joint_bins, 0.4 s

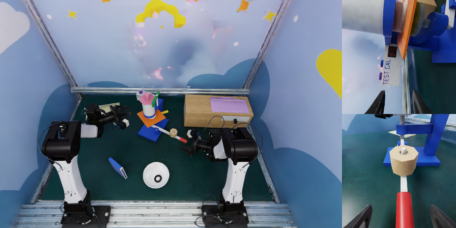R joints 4 117 34 50 -60 -29, 357 -144 41, 39 88 -27, 91 -41 -2, 82. L joints 1 119 60 49 58 88, 487 172 156, 54 -84 -9, -18 -2 -98, 39. Camera -131 -47 880, 63 -2 -77, -1 -100 2

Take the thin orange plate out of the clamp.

128 128 128 128 128 128 220 114 140 126 139 129 129 105
